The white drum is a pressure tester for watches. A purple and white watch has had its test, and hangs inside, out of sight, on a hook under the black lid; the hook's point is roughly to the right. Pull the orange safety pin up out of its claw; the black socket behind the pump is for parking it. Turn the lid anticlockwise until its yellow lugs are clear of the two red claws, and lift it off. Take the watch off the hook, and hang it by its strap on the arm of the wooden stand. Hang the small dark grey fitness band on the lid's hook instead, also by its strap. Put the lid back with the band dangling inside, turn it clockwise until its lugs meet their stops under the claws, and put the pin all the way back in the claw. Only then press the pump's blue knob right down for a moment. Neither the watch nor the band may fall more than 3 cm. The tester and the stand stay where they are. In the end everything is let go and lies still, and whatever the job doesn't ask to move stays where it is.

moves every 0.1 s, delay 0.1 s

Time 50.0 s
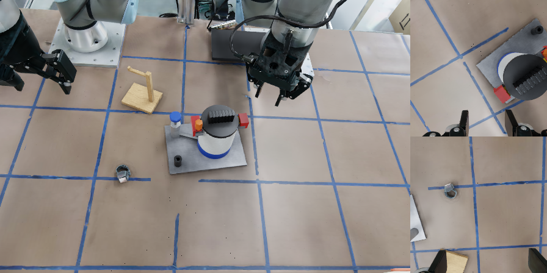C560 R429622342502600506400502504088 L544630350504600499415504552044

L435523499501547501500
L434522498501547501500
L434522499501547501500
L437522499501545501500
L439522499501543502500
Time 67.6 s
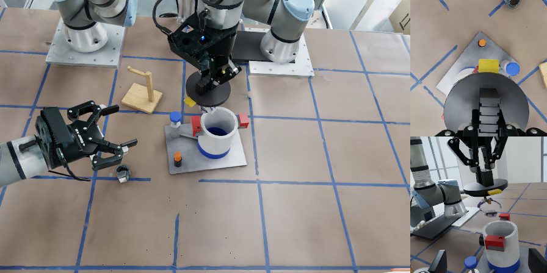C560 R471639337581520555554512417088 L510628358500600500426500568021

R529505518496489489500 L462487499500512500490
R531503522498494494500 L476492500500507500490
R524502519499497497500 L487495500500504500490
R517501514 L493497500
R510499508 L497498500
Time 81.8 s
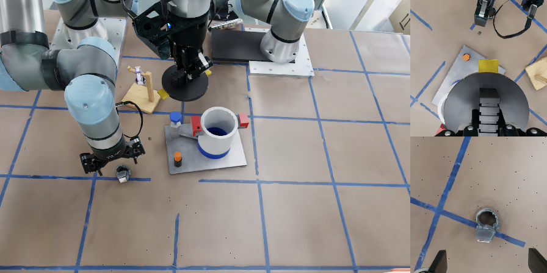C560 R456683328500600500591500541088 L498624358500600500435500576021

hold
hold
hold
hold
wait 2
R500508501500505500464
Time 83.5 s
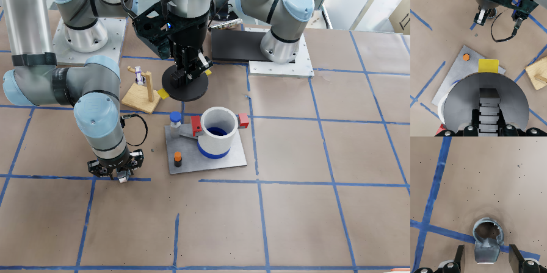C560 R456696329500600500595500531052 L498624358500600500435500576021

hold
R500500500500500500460
R500499500500500500471
R500499500500500500472
R500499500500500500472
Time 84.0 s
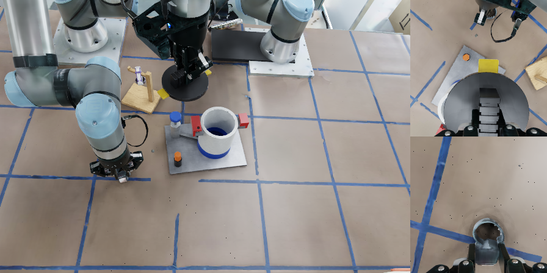C560 R456697329500600500595500531028 L498624358500600500435500576021

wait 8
R500488499
R500476499
R500465499
R501459500501501499490
R504458502509505497490
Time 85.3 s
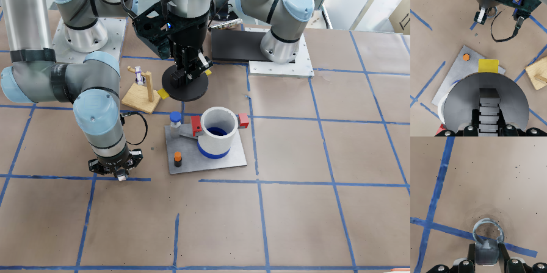C560 R456692329500600500595500531028 L498624358500600500435500576021

R506459504516510495490
R509461507525515493490
R512462508532519491490
R514464510537521490490
R515463511540523490490
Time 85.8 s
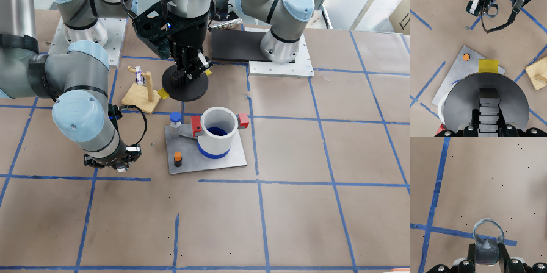C560 R459680330507598518598490519028 L498624358500600500435500576021

R515463511542524490490
R516462511543524489490
R516462510543524489490
R516462509543524489490
R516462508542525489490
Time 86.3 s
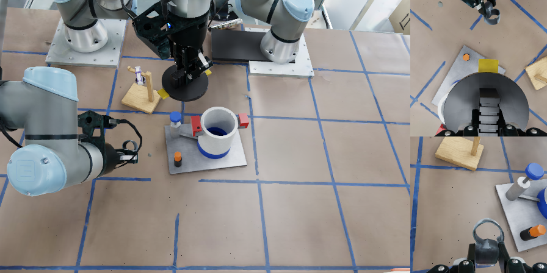C560 R463669333527580553596476488028 L498624358500600500435500576021

R516462508542525489490
R516462507542525489490
R516462507543525489490
R516462506543524489490
R516462505543524489490
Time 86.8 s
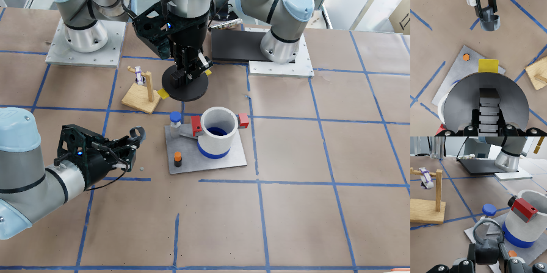C560 R468657336551547572586478453028 L498624358500600500435500576021

R516463505542524490490
R516464504541523490490
R518471507533519492490
R519478510526515494490
R523487516517510496490
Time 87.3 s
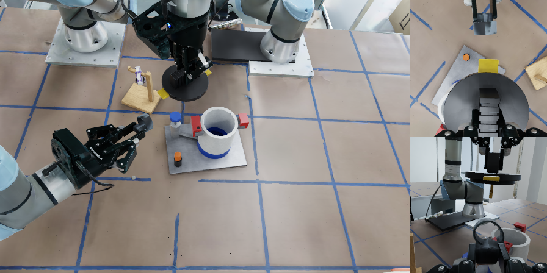C560 R474645338572510569570494429028 L498624358500600500435500576021

R527494521510506498490
R521497518505503499490
R516498513
R509500508
R505500504
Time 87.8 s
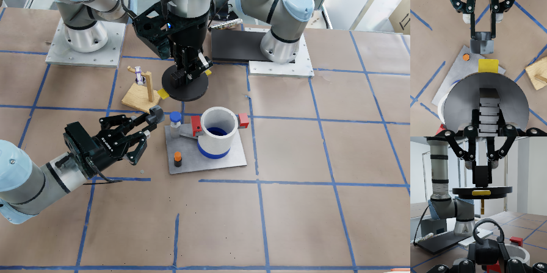C560 R480643343576500565565500424028 L498624358500600500435500576021

R502500502
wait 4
R505497506500501500490
R509494512500503500490
R515491519500504500490
R519490523500505500490
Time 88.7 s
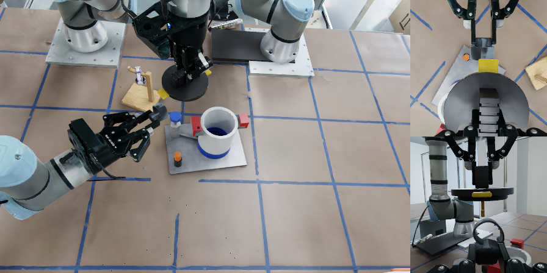C560 R482642345577500564564500423028 L498624358500600500435500576021

R522492524500504500490
R523495524
R524497522
R524499522
R523501519
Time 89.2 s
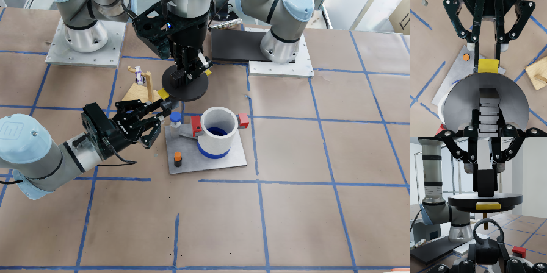C560 R489640352579500561561500421028 L498624358500600500435500576021

R521503517
R515508512
R509512508
R505511504
R502508502
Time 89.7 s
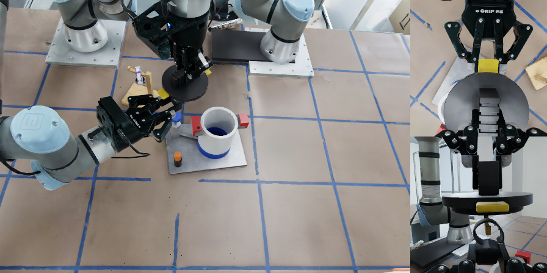C560 R494642356579500561561500421028 L498624358500600500435500576021

R501505500500500500536
R501504500501500500536
R500503500501500500536
R500502500501500500536
R500501500500500500533
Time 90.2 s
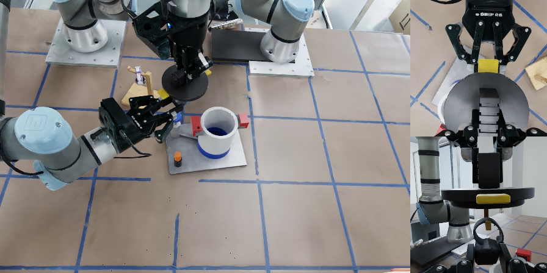C560 R495643356579500561561500421039 L498624358500600500435500576021

R500500500500500500516
hold
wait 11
R490500492
R481500484
R461500468
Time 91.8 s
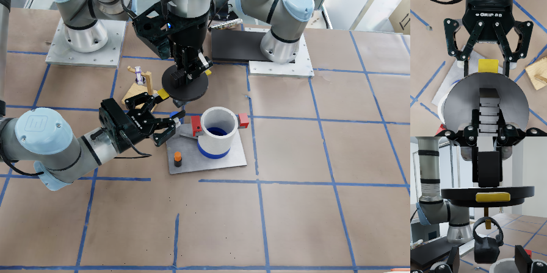C560 R494643356579500561561500421064 L498624358500600500435500576021

R444501455
R430502444 L509503501500497500490
R421502437 L519505501500494500490
R416502434 L537510502500489500490
R414502432 L551514502500485500490
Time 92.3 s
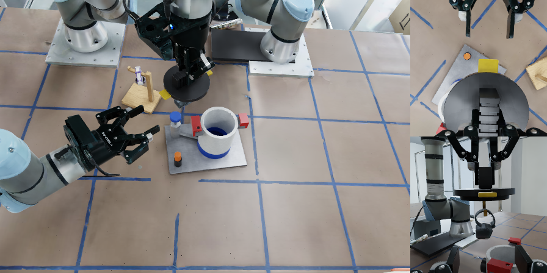C560 R478643343579500561561500421064 L500625358500600500434500575021

R414502432 L561518502500482500490
R414502433 L565522502500480500490
R425502442 L557531502500481500490
R435502451 L546539502500482500490
R455502467 L531550502500485500490
